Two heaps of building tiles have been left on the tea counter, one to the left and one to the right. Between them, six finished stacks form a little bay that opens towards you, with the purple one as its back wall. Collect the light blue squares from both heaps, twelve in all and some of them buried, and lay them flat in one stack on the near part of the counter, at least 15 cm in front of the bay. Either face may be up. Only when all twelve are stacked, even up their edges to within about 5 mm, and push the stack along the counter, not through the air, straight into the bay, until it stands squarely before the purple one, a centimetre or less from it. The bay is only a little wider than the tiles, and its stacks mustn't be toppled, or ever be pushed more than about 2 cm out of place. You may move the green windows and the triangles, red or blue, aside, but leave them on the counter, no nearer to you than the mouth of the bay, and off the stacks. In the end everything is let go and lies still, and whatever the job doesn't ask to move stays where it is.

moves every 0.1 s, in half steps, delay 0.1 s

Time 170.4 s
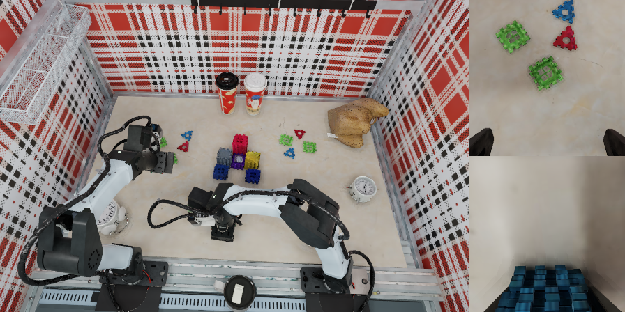C557 R489736326502600502513498599059 L433708379507583556599502485092

R508496548510500500504
R509496560510502500500
R509496566510500502500
R507496564508498502500
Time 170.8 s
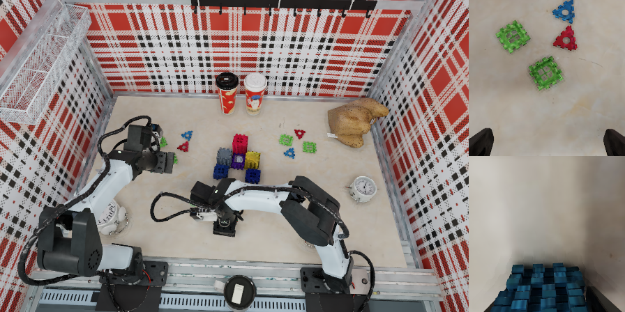C557 R491736332502600503514496599061 L433708379507583556599502485092

R505496562506496502500
R503496562506496502500
R503496558506496502500
R504496552
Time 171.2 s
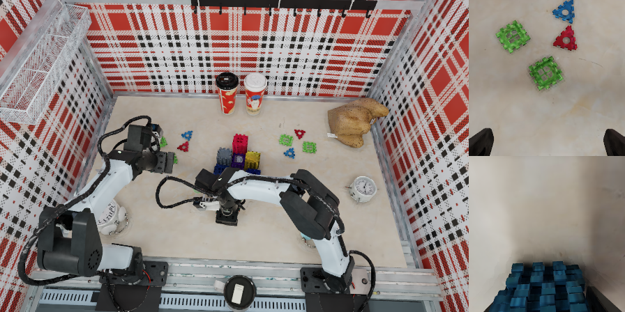C557 R493736341502600504515495599061 L433708379507583556599502485092

R502496540
R499496530
R497496518
R497496512
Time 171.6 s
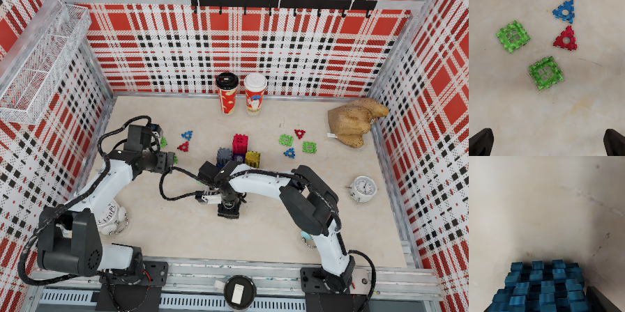C557 R494736345502600505514495599061 L433708379507583556599502485092

R496492502504500500509
R494484492504500500509
R492466490504500502518
R494446492506502504514
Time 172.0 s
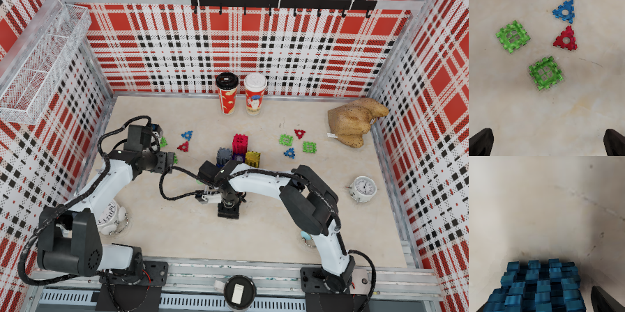C557 R494736346503600506513494599073 L433708379507583556599502485092

R490404490510502506508
R486364491514502509500
R481370471528502507500
R484400447540502502500
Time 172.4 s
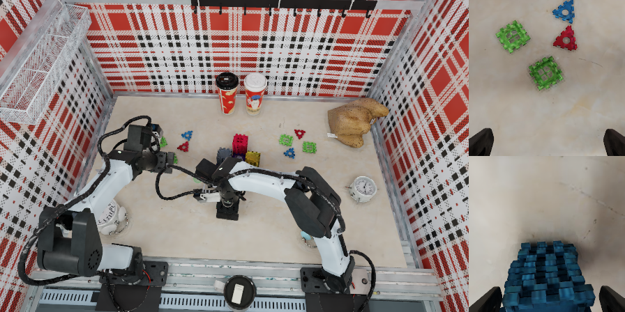C557 R493727345503600509512491599084 L433708379507583556599502485092

R493454438538504496460
R500492448534506492460
R503500482524512497460
R500488506520512503460
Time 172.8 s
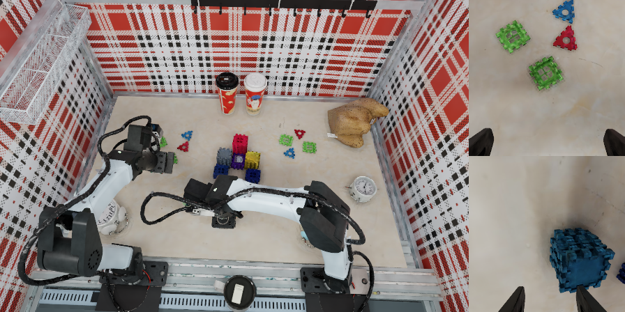C557 R491721333506597523507476597040 L433708379507583556599502485092

R495482514514510507465
R495484512510508508487
R494484508508506508500
R492484506508504508500
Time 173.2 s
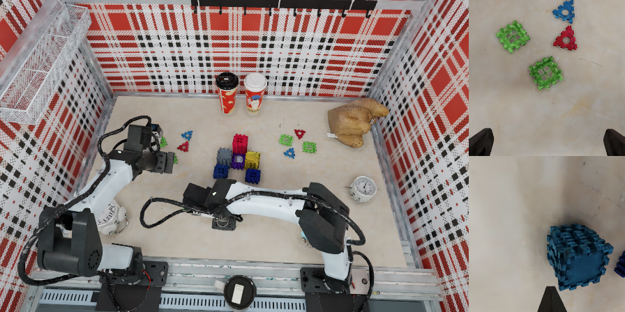C557 R491721334508596528510472595000 L433708379507583556599502485092

R494486504506504508500
R496486504504502508500
R498488500502502506500
R498492500
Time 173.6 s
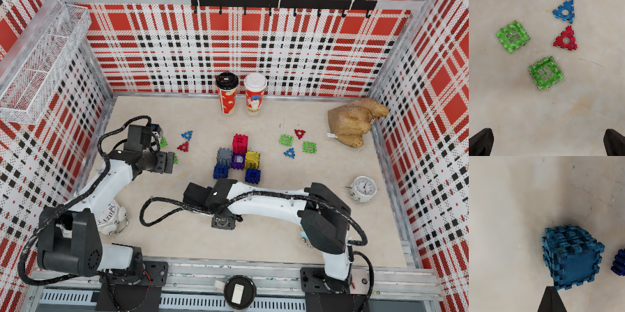C557 R491719335506595530513469594000 L433708379507583556599502485092

hold
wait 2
R500516500
R498528500
R496556502
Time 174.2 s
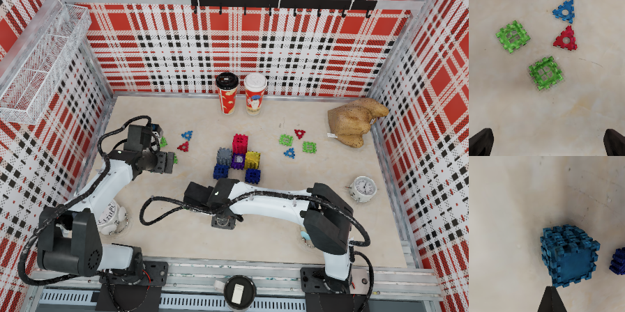C557 R491719335505595531513469594000 L433708379507583556599502485092

R492580504
R488588505
R488588507
R488570507
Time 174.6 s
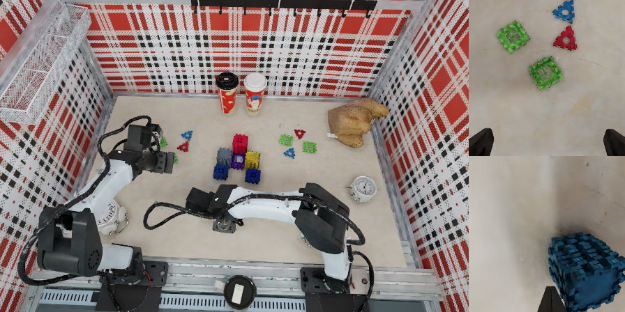C557 R491728335506595530513469594000 L433708379507583556599502485092

R490552504
R492536504
R496528502
R500524500
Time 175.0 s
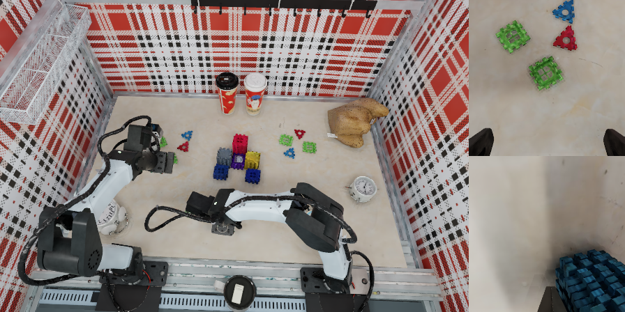C557 R489733336503595531514469594000 L433708379507583556599502485092

R504524500498498494500
R506524498498498494500
R506524498498498492500
R506522498498498494500
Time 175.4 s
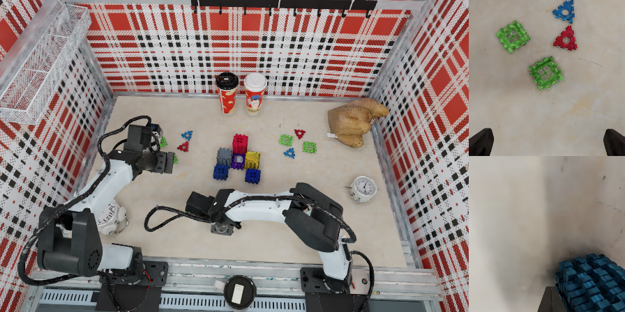C557 R489735336504595531514469594000 L433708379507583556599502485092

R504512500
hold
hold
hold
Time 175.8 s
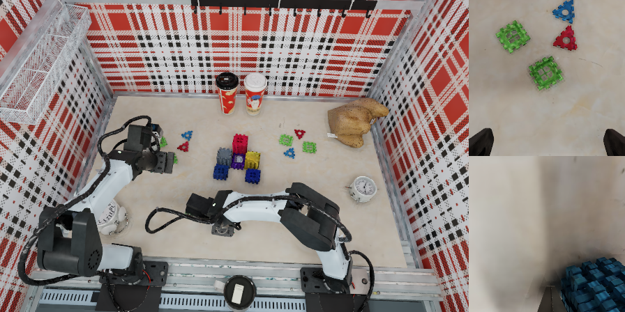C557 R490736336505595530513469594000 L433708379507583556599502485092

R500500504
R500500508
R501500514
R503500522
